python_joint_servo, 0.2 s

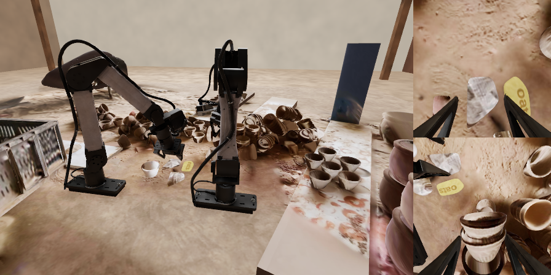R joints 6 96 78 -69 -13 -74, 304 -161 135, 3 24 -97, 99 -16 -1, 70. L joints -53 89 42 -24 -18 -45, 225 21 33, 44 -6 -90, -9 -100 3, 74. Camera -603 -283 489, 91 17 -39, 18 -98 0
right.servo_j([0.102, 1.678, 1.357, -1.205, -0.227, -1.300])
right.gripper.move(0.070)
left.servo_j([-0.924, 1.557, 0.733, -0.414, -0.312, -0.782])
left.gripper.move(0.074)

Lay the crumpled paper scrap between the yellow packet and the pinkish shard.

right.gripper.move(0.064)
left.servo_j([-0.928, 1.552, 0.729, -0.455, -0.339, -0.801])
